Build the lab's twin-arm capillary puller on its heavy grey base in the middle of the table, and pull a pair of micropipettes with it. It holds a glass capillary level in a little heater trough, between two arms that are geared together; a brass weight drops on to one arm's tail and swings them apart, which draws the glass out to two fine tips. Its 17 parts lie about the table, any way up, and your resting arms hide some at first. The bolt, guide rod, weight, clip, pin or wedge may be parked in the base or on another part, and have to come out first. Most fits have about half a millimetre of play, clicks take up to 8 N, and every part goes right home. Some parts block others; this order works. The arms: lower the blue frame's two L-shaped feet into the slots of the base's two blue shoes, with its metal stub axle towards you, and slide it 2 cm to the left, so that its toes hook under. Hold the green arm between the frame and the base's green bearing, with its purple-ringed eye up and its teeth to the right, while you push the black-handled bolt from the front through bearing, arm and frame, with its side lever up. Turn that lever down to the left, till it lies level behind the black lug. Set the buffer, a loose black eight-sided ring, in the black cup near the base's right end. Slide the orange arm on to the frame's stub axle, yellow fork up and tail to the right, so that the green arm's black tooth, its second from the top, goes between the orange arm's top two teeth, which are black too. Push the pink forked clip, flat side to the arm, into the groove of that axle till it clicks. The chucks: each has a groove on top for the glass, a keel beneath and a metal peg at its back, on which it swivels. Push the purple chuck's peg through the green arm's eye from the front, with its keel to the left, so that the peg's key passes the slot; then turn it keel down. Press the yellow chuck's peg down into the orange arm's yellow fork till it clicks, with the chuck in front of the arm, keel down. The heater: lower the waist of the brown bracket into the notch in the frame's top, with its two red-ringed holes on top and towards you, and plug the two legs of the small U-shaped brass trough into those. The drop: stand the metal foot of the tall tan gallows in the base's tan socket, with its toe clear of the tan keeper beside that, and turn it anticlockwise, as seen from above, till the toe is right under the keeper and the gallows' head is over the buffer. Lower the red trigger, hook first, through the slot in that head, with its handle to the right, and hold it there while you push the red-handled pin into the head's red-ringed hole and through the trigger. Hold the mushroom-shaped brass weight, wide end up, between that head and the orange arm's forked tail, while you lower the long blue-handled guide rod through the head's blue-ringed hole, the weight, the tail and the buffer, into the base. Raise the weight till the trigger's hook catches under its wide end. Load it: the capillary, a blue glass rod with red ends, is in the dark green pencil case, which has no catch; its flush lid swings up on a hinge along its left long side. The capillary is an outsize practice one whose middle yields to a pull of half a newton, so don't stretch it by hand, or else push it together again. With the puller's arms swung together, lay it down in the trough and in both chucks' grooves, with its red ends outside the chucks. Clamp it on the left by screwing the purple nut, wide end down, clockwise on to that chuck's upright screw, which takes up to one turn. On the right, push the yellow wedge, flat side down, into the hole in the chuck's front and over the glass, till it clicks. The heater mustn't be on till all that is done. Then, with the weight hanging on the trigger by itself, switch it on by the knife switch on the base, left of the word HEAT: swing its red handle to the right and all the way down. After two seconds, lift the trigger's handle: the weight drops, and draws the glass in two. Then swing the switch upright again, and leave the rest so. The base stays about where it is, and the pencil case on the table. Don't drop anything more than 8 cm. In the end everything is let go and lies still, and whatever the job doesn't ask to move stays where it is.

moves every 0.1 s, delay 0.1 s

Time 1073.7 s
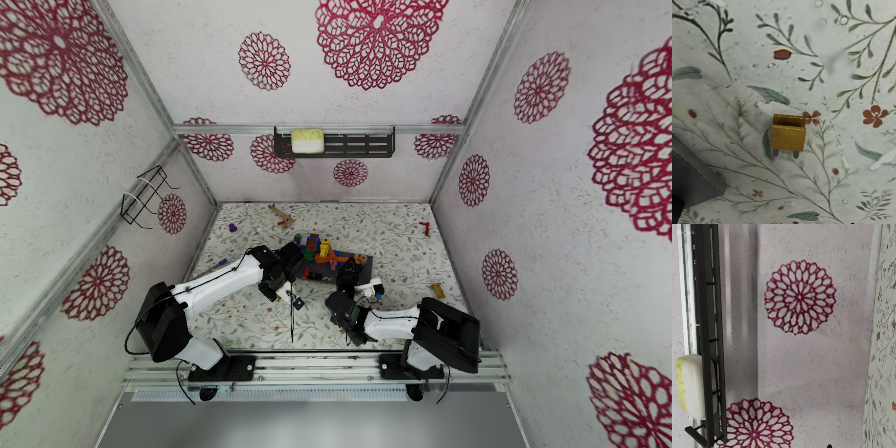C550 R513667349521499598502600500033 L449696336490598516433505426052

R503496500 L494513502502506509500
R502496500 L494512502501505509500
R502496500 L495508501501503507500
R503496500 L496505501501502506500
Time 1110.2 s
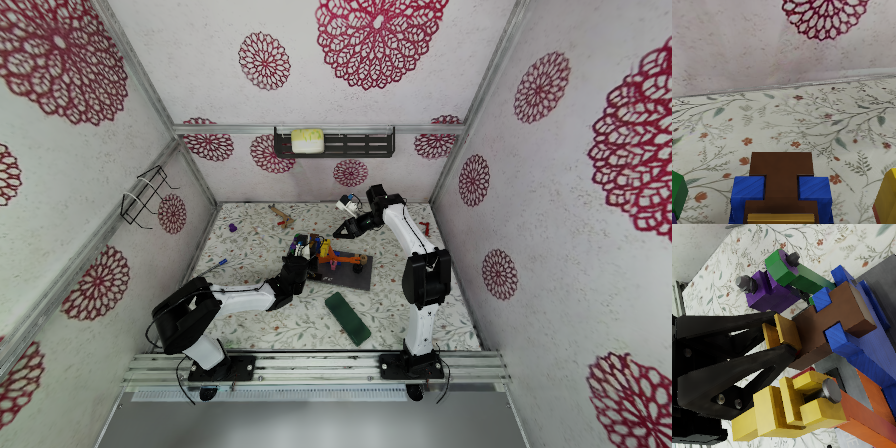C550 R497662371415552494533564570033 L475678372517519597598500482024

L495538494491501511490
L495538493491501510490
L495538493490501510490
L494538493489501510490
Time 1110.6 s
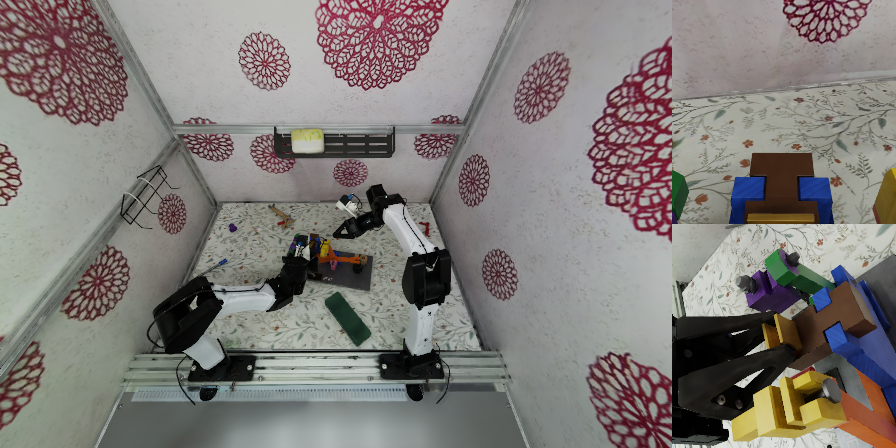C550 R497662371415552494533564570033 L475678372517518597598500483024

L493539493489501510490
L492538494488500510490
L491538494487500510490
L491536495488500511490
L490536496488500512490
L492536496489500513490
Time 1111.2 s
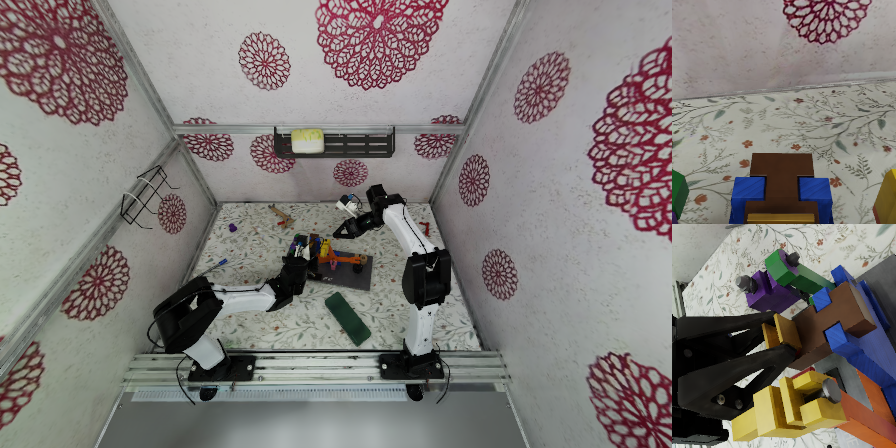C550 R497662371415552494533564570033 L475678372517518597598500483024

L493535496490500513490
L494535496491501513490
L496535495491501512490
L497535494492502510490
L498536493492502509490
L497537493491502509490
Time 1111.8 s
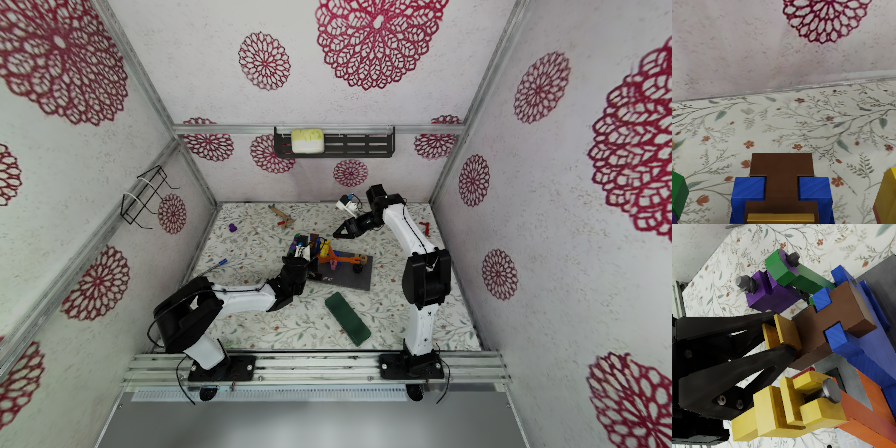C550 R497662371415552494533564570033 L475678372517517597598501483024

L496538493489502508490
L494538493488501509490
L492538493487501509490
L492538494487500509490
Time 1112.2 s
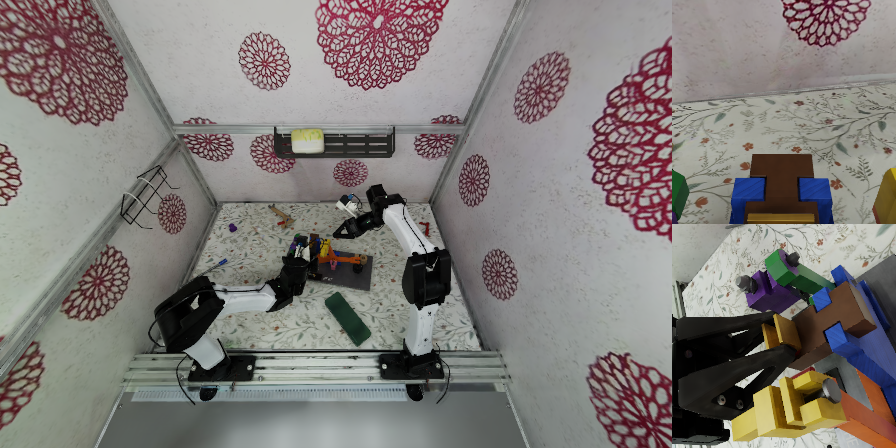C550 R497662371415552494533564570033 L475677372517517597598500483024

L491537494486500510490
L491537495486500512490
L491537495487500513490
L492536495489500512490
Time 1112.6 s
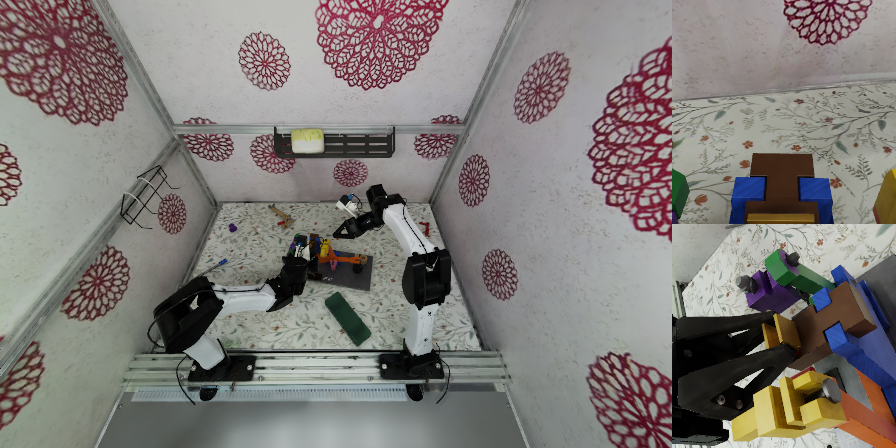C550 R497662371415552494533564570033 L475678372517518597599500483024

L493536495490501512490
L494536495490501511490
L494536494490501511490
L494536494490501510490
L494537494490501511490
L494537494490501511490
L494537494489501511490
L494532495491501510490
L495527496492501508490
L496522497494501506490
L497518497495500505490
L497514498496500504490
L498510499497500503490
L500505500498500501490
L501501501500501500490
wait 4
L499506500498500501490
L498511499496500503490
L498516498495501504490
L497520497494501506490
L496525496493501507490
L495529495492501509490
L494533495490501510490
L494537494489501511490
L493542493488501513490
L492546492487502514490
L493545493487502514490
L493544493488502513490
L494544492488502513490
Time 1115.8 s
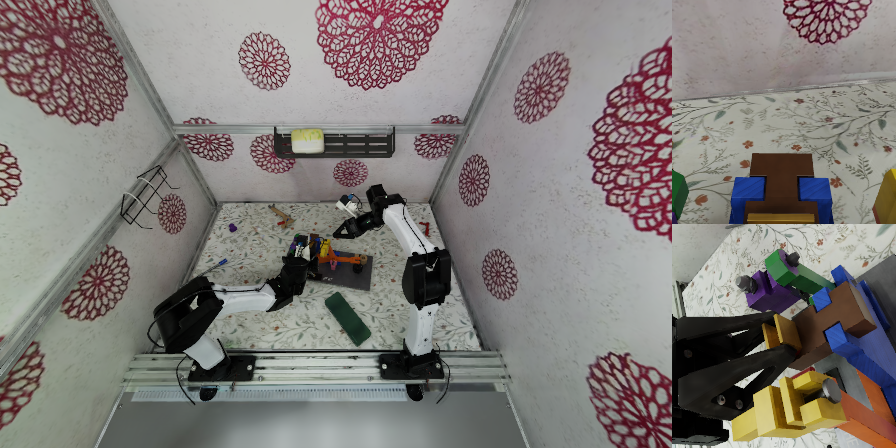C550 R497662371415552494533564570033 L475678372517518597599500483024

L494544492488502512490
L493544492487502512490
L492545492486501512490
L491545492485501512490
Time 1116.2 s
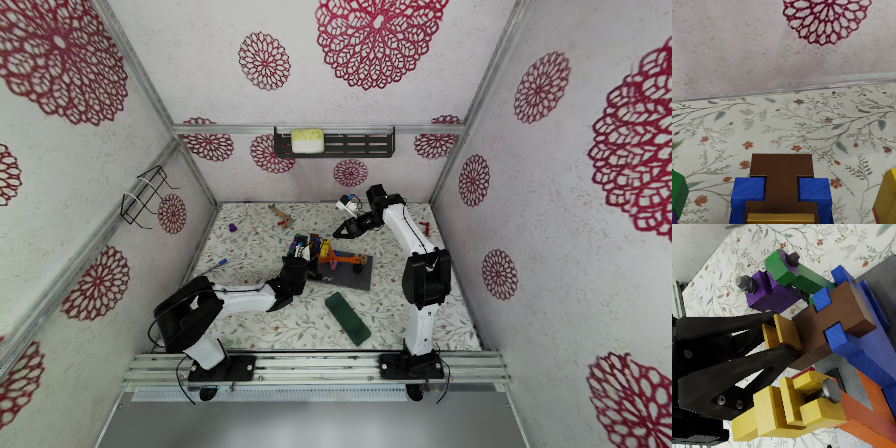C550 R497662371415552494533564570033 L475678372517517597599500483024

L490545492485501513490
L489544493485500514490
L489544494485500515490
L490543494486500515490
L491543495487500515490
L492543494488501515490
L494542493489501514490
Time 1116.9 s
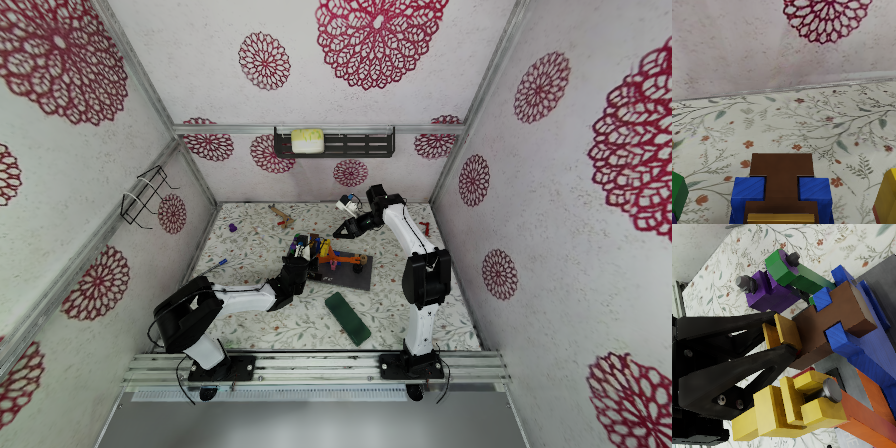C550 R497662371415552494533564570033 L475678372517518597599501483024

L495543492489502513490
L496543492490502512490
L495544491489502511490
L495544490488502510490
